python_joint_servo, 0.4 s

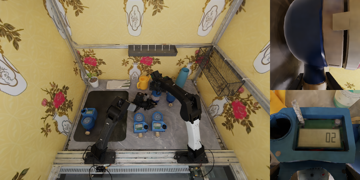R joints 26 125 114 -52 18 33, 499 -124 143, 51 -9 -85, -20 -98 -1, 86. L joints -34 138 79 30 44 -67, 405 -105 31, 14 -93 -35, 1 -35 94, 32. Camera -138 65 883, 65 1 -76, 0 -100 -1
right.servo_j([0.446, 2.186, 1.989, -0.912, 0.310, 0.579])
right.gripper.move(0.086)
left.servo_j([-0.597, 2.405, 1.374, 0.532, 0.766, -1.166])
left.gripper.move(0.032)

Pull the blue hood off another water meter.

right.servo_j([0.446, 2.187, 2.006, -0.918, 0.314, 0.578])
right.gripper.move(0.071)
left.gripper.move(0.016)
